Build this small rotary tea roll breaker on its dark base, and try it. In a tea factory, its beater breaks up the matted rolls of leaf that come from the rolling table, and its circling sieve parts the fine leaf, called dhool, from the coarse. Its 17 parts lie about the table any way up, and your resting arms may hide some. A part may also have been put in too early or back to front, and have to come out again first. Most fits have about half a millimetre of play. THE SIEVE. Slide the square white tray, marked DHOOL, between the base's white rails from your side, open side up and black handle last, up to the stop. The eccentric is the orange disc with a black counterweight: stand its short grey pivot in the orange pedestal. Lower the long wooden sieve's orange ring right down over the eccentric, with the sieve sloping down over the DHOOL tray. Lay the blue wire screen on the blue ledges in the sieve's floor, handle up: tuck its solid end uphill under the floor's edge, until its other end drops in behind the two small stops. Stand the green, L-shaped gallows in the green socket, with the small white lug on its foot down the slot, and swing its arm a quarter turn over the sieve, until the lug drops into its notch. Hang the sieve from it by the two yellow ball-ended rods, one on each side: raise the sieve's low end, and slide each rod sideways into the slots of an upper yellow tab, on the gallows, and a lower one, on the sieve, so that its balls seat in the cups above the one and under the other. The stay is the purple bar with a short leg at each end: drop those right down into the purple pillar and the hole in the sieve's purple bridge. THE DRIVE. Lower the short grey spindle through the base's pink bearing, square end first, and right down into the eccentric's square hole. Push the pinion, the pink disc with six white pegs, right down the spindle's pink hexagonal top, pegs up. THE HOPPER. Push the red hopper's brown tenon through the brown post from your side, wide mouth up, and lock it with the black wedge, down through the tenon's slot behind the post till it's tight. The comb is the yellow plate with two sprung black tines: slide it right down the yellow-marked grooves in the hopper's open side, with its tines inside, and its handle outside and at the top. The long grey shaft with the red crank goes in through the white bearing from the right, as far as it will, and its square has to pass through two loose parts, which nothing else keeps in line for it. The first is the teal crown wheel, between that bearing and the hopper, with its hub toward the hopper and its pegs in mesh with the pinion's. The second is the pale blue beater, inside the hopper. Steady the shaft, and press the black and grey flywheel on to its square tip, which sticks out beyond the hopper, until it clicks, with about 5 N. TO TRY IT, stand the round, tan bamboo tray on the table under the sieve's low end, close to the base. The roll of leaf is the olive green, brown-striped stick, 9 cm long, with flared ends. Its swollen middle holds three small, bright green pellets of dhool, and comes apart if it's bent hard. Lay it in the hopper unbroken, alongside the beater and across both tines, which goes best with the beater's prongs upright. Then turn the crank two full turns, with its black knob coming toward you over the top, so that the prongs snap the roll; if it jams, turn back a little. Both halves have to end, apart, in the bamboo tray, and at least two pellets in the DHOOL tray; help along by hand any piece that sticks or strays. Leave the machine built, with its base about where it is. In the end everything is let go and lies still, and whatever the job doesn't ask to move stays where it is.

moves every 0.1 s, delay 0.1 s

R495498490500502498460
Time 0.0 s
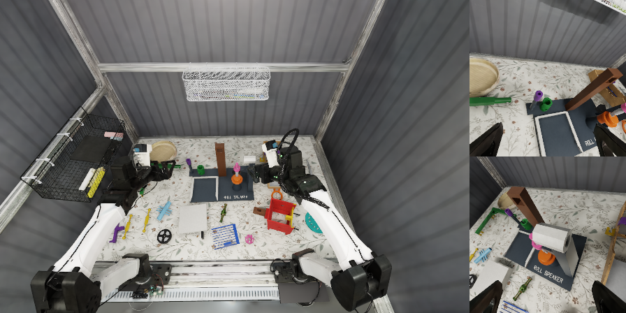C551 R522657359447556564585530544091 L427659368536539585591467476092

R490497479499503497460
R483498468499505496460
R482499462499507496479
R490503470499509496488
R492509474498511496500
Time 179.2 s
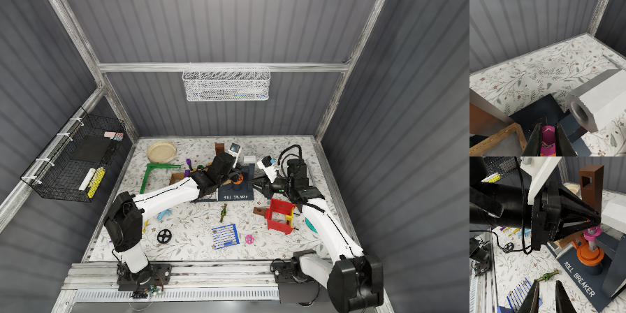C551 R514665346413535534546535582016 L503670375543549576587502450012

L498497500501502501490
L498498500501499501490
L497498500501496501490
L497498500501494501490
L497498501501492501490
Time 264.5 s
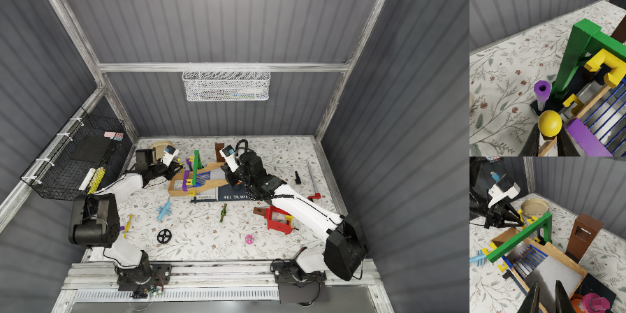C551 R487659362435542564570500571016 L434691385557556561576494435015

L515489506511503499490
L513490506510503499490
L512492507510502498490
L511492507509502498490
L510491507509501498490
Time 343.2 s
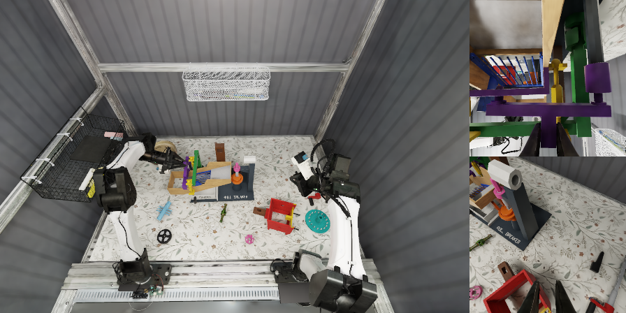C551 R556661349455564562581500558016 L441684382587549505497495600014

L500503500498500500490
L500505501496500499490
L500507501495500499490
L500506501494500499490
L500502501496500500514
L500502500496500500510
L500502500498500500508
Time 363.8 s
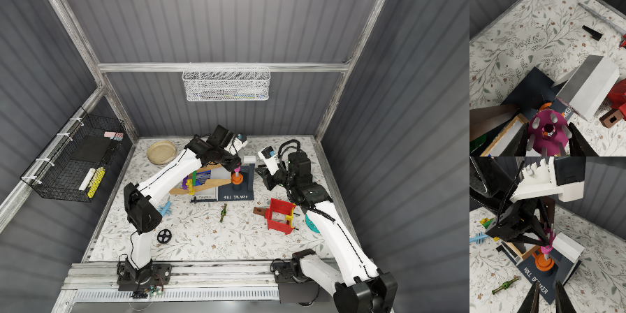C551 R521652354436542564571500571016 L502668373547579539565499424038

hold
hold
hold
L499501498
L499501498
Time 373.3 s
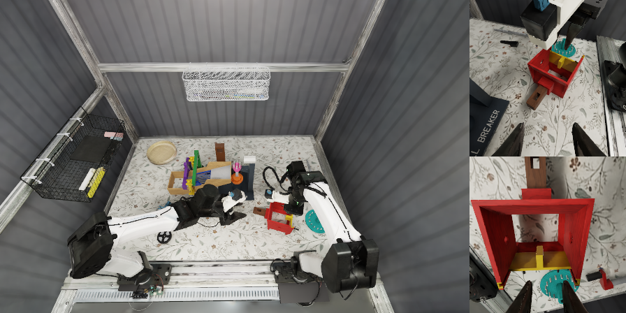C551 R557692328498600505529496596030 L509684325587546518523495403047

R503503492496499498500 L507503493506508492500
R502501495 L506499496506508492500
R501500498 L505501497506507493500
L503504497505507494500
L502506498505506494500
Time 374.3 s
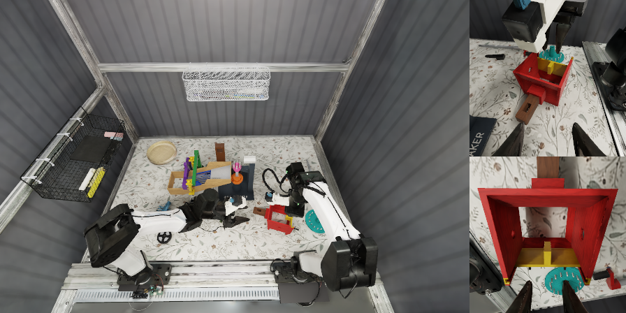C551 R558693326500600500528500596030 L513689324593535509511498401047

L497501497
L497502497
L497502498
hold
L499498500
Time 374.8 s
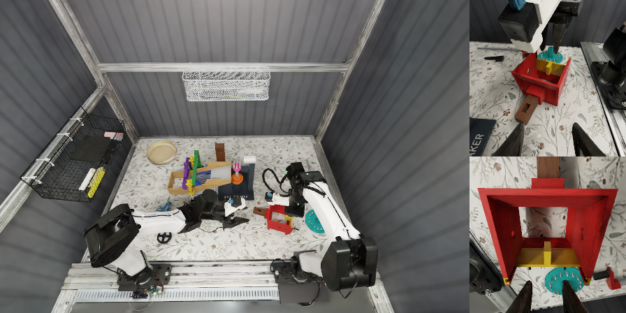C551 R558693326500600500528500596030 L513689323594534509509500400047

L500498500
hold
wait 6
R499506500
R499512500
R499518500
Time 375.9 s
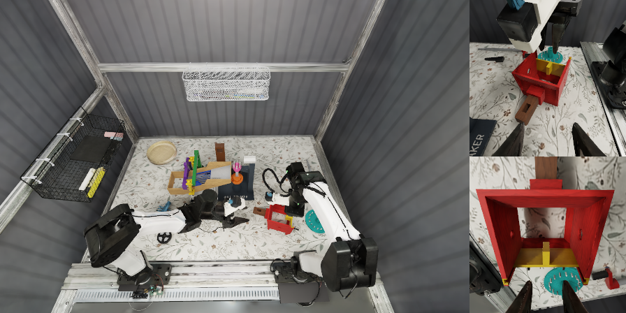C551 R557693327500600502528498596030 L513689323594534509509500400047

R500522499
R499522500499501500500
R499523501
R499522501
R499520501
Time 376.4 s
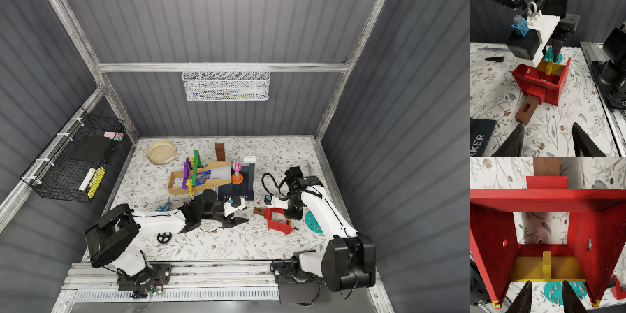C551 R557700326500600502528498596030 L513689323594534509509500400047

R499518500
R499514500
R499513499
R499513499497500500500
R499515497497500500500
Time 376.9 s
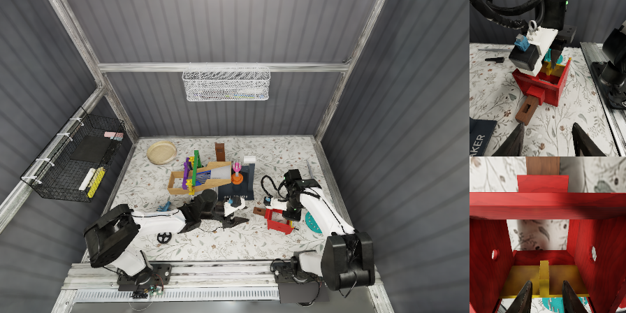C551 R557704327500600503528497596030 L513689323594534509509500400047

R500516497496500500500
R500514496497501500500
R499510497497501500500
R499507497
R500506497
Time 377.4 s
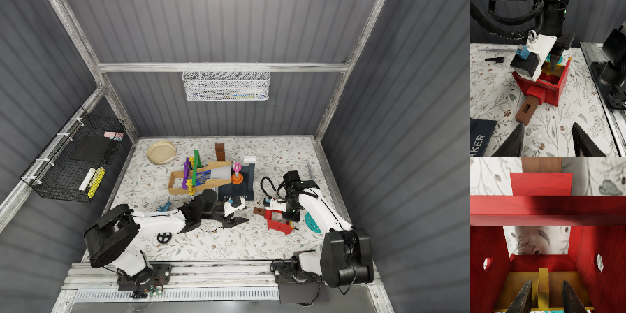C551 R557707327500600503528498596030 L513689323594534509509500400047

R500506496497500500500
R500506496497500500500
R500506496
R500504497
R499502498
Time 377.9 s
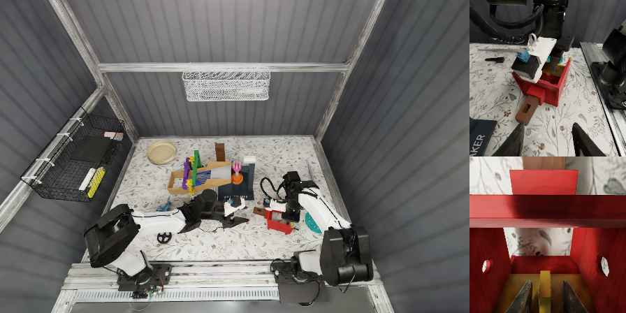C551 R557708326500600500528500596030 L513689323594534509509500400047

hold
R499500499500500500495
R499500500500500500495
R499500500500500500492
R499500500500500500492
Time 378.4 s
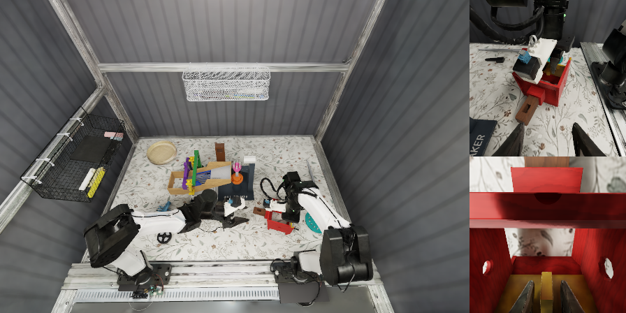C551 R557708326500600500528500596024 L513689323594534509509500400047

R499500500500500500492
R500500500500500500492
R500500500500500500493
R500500500500501500494
R500500500500501500495
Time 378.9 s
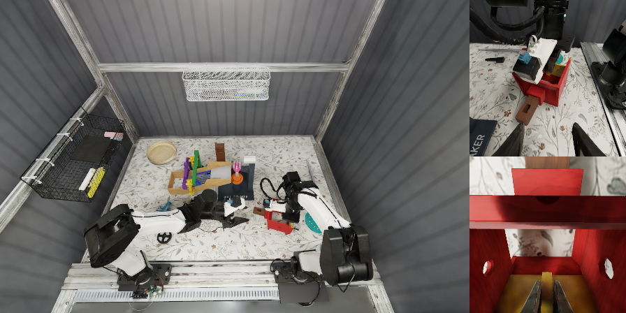C551 R557708326500600500528500596011 L513689323594534509509500400047

R500500500500500500495
R500500500500500500495
R500500500500500500495
R500500500500500500506
hold
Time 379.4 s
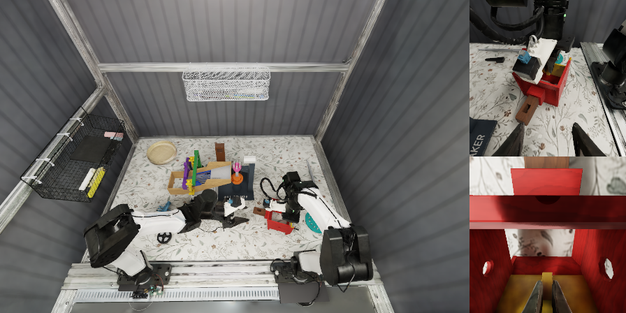C551 R557708326500600500529500596010 L513689323594534509509500400047

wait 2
R500497500
R500494500
R500491500
R500489500
R500486500
R500484501
R500484501
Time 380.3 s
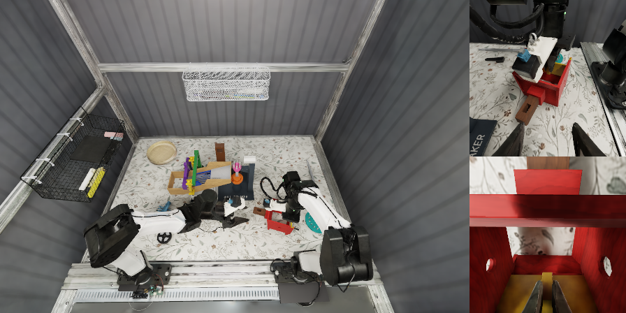C551 R557707326500600499529501596010 L513689323594534509509500400047

R500483501
R500486501
R500488501
R500490501
R500490501
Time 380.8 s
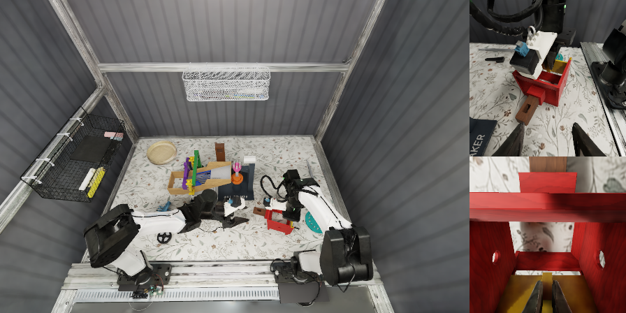C551 R557705326500600499529501596010 L513689323594534509509500400047

R500490501
R500492501
R500496501
R500499501
hold
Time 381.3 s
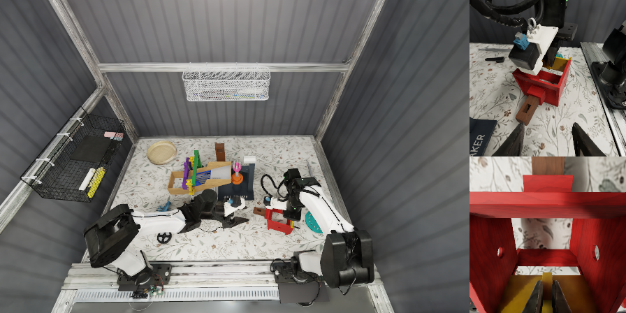C551 R557703326500600500529500596010 L513689323594534509509500400047

hold
R500496501
R500492501
R501489501
R501488500
R501489500
R501489499
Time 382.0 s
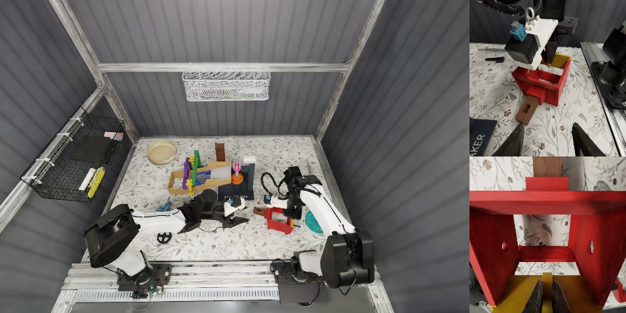C551 R557699326500600500528500596010 L513689323594534509509500400047

R501489499
R501488499
R501492499
R501496499
hold
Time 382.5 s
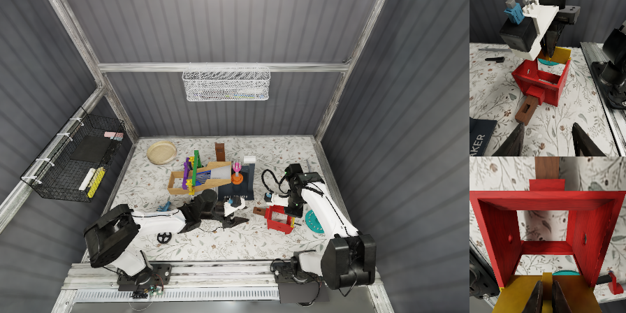C551 R557695326500600500528500596010 L513689323594534509509500400047

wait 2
R501497500
R501493500
R501490499
R501489499
R501490499
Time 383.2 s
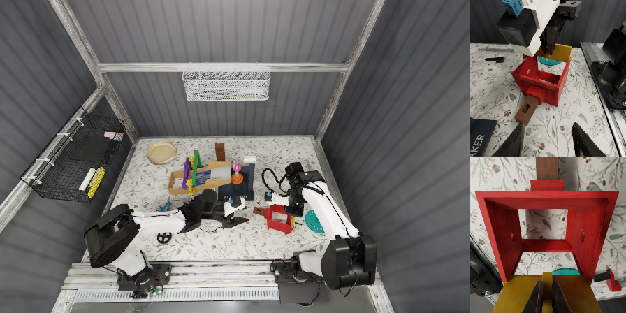C551 R557693326500600500528500596010 L513689323594534509509500400047

R501490499
R501490499
R501490499
R501490498
R501490498
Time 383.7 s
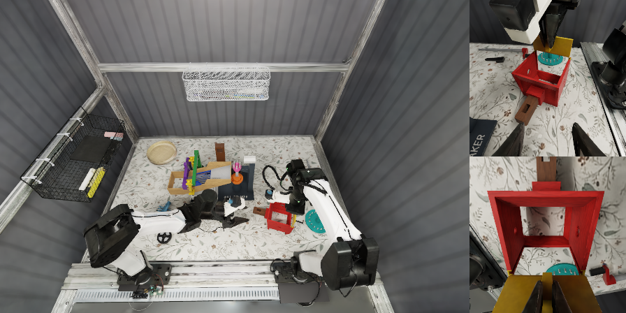C551 R557689327500600501528499596010 L513689323594534509509500400047

R500494498
R500498498
hold
hold
hold
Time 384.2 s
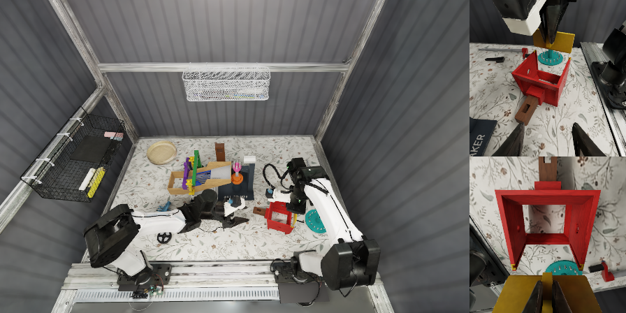C551 R557686326500600500528500596010 L513689323594534509509500400047

hold
R500498502500507500490
R500495503500513501491
R501495504500520501492
R502497505500524501492
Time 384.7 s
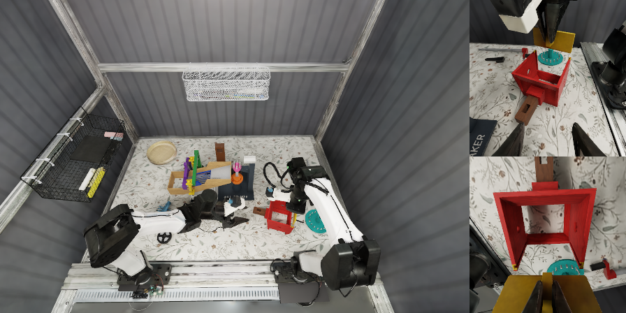C551 R557685327500600502536499593010 L513689323594534509509500400047

R502501504499527501492
R502502504499529501492
R503502505499530501492
R504501506500530501492
R505501507500530501492
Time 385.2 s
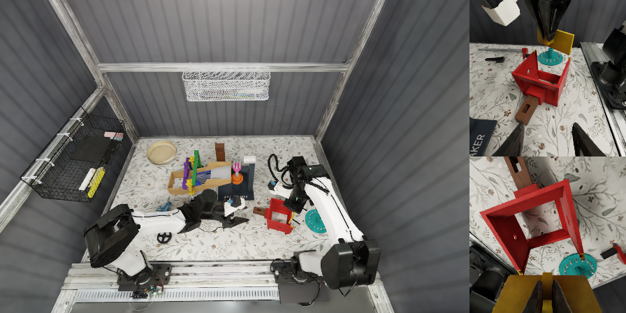C551 R557685327499600501563499577010 L513689323594534509509500400047

R505501507500530501492
R505501508500530501492
R505501508501530501492
R505501507501530500492
R505501507501530500492
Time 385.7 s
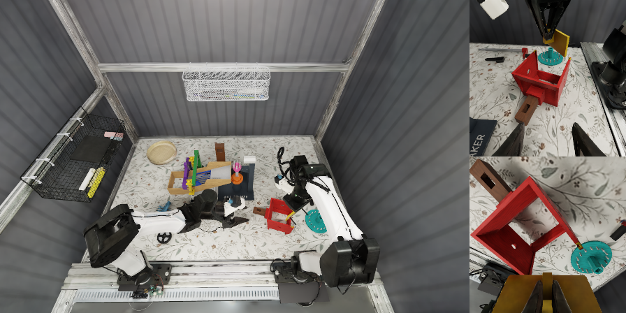C551 R559685328499600501586500552010 L513689323594534509509500400047

R506501508501530500492
R507501508501531500492
R508501508501531500492
R507501507502530500492
R507501507502530499492
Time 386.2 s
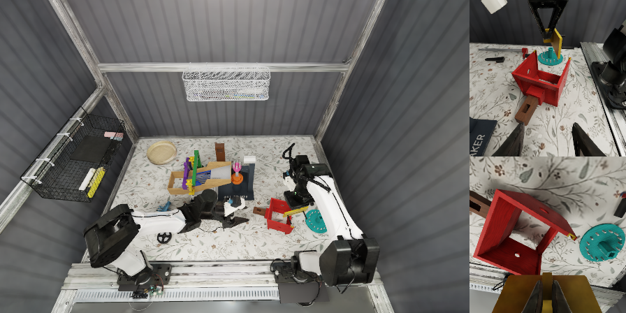C551 R560685328499600501598500520010 L513689323594534509509500400047

R507501507502530499492
R508501507502530499492
R509501506502531499492
R509501506502530499492
R509501506502530499492
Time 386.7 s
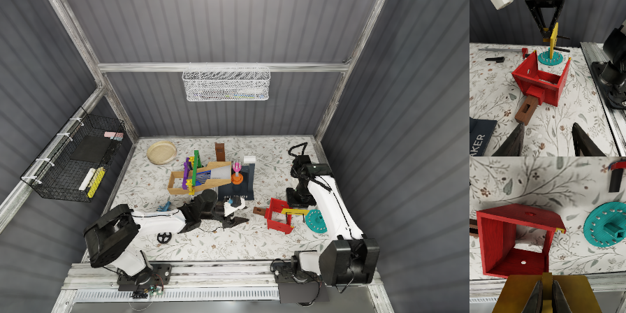C551 R561685328499600501599501486010 L513689323594534509509500400047

R509501505502530499492
R509501505501530499492
R509501504501530499492
R508501503501530499492
R508501502501530498492
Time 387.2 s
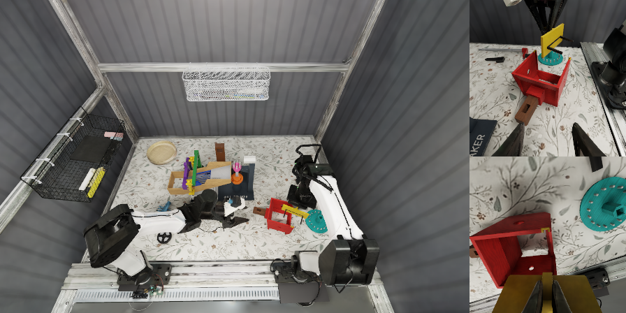C551 R562685328499600501590501456010 L513689323594534509509500400047

R508501502501531498492
R509501501501531498492
R510501500501531498492
R510501499501530498492
R509501498501530498492
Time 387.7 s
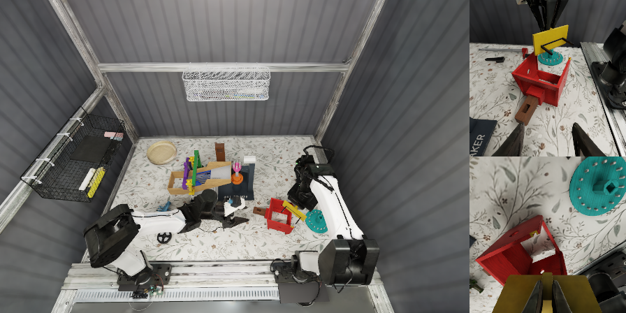C551 R563685328499600501570502428010 L513689323594534509509500400047

R509501496500530498492
R509501495500530498492
R508502495499531498492
R508503495499531498492
R507503494499530498492
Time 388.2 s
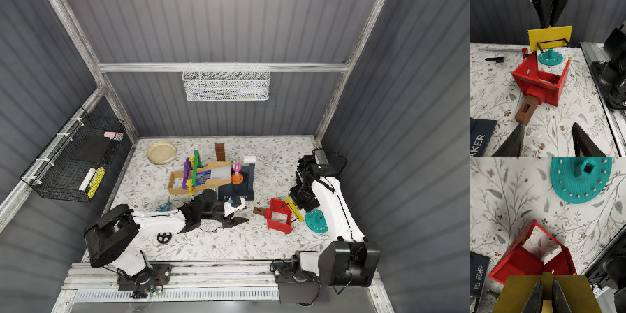C551 R564684327499600502539502408010 L513689323594534509509500400047

R508503494499530497492
R507504493499530497492
R507505492499531498492
R507507492499531498492
R507508492498531498492
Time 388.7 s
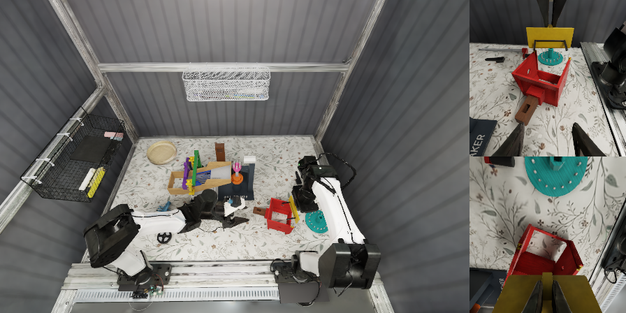C551 R564684326499600502509502400010 L513689323594534509509500400047

R507507494498523497492
R507506496498515497492
R507505497499508497492
R507505497499504497492
R507505497499503497492
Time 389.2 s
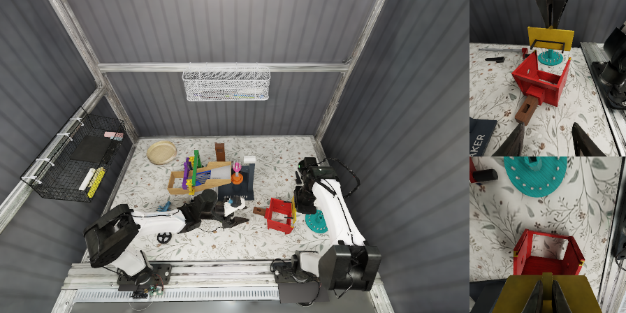C551 R564685326499600501488501401010 L513689323594534509509500400047

R507505497499502497492
R506504498499502497492
R505502500
R503501501
R502500501
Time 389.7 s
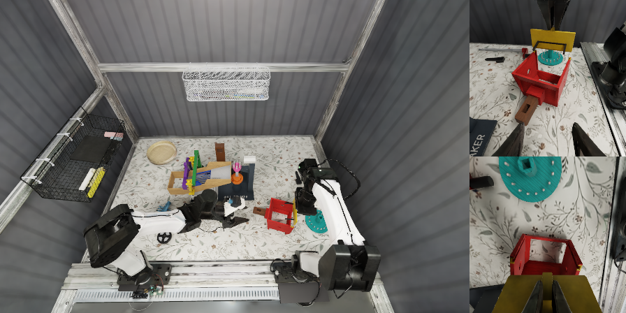C551 R565686325502600500485500401010 L513689323594534509509500400047

hold
hold
R499501499500507501492
R499502498500515501492
R499502498500514501492
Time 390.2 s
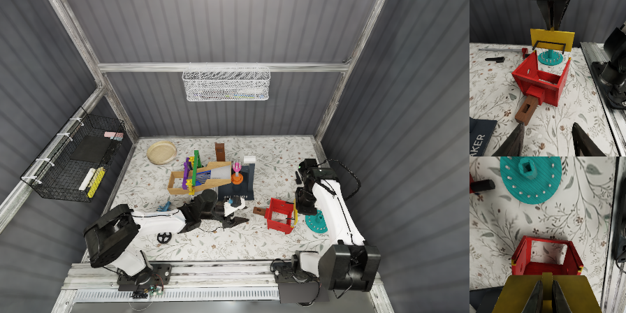C551 R566686324502600500481500402010 L513689323594534509509500400047

R499501498500510501492
R498500499501505501492
hold
hold
hold
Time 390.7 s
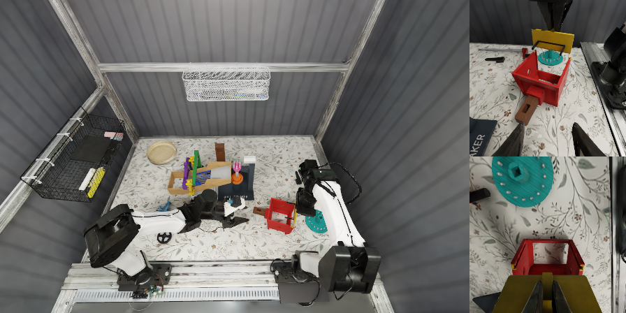C551 R566686324502600501472501404010 L513689323594534509509500400047

hold
hold
R499503500
R499506499500501502492
R499508499
R499506500
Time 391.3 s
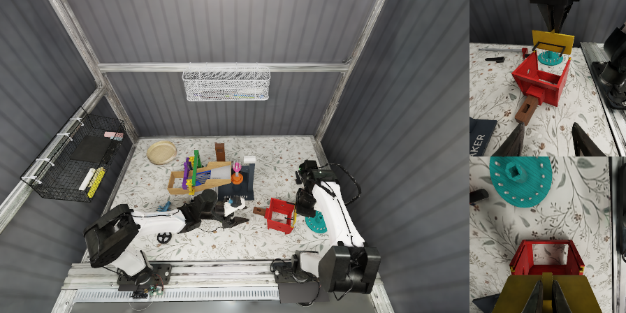C551 R566688323502600500471500404010 L513689323594534509509500400047

R499505502
R499504502
R499503502
R499501501
hold
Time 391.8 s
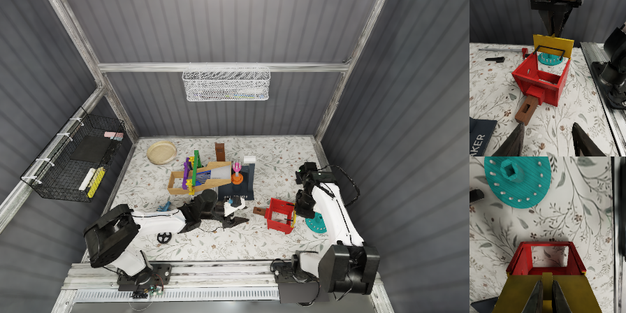C551 R566690324501600500471501404010 L513689323594534509509500400047

hold
R499502500
R499503500
R499505500
R499505501
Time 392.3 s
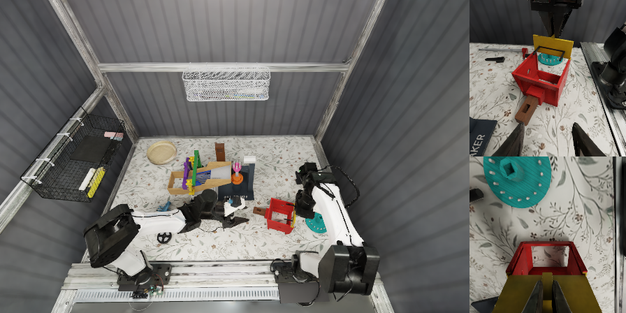C551 R566691324501600500471500404010 L513689323594534509509500400047

R500506501
R500506500
R500507500499499500492
R500507500
R500504500
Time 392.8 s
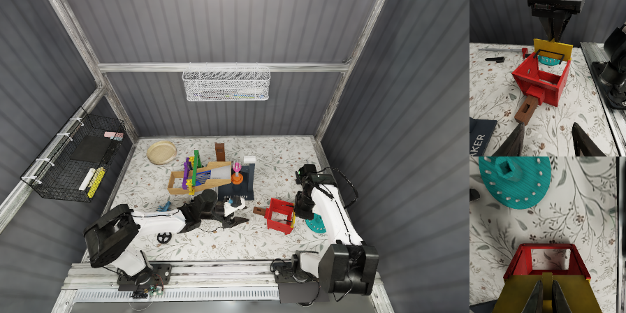C551 R566693324501600500471500404010 L513689323594534509509500400047

R499503500
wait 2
R500504500
R500507500
R500509500
R499509500
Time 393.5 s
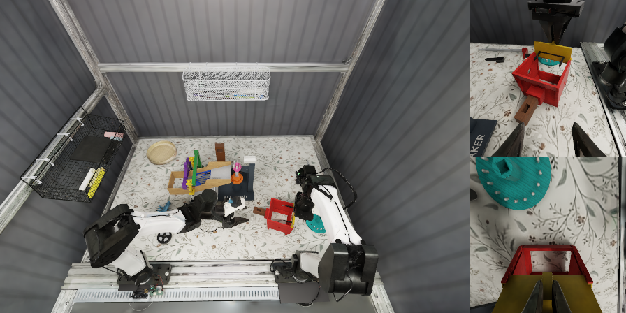C551 R566695323501600500471500404010 L513689323594534509509500400047

R499509500499500500492
R500509500
R500509500
R500509500
R499507500
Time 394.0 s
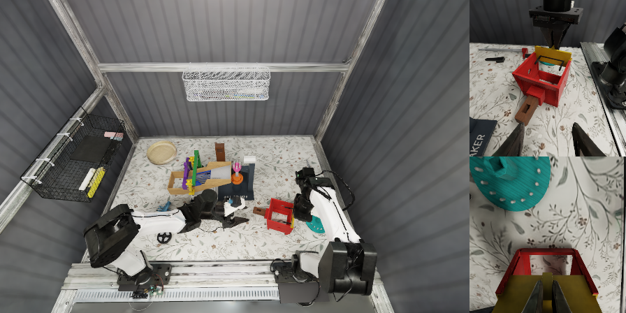C551 R566698323501600500471500404010 L513689323594534509509500400047

R500505500
R500502500
hold
hold
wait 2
R500504500
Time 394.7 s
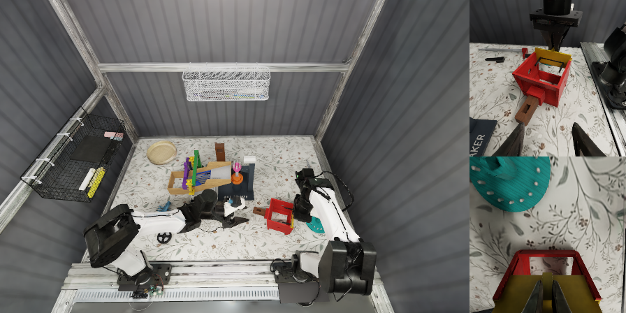C551 R566699323501600500471500404010 L513689323594534509509500400047

R500506500
R500509500
R500509500
R500510500
R500509500
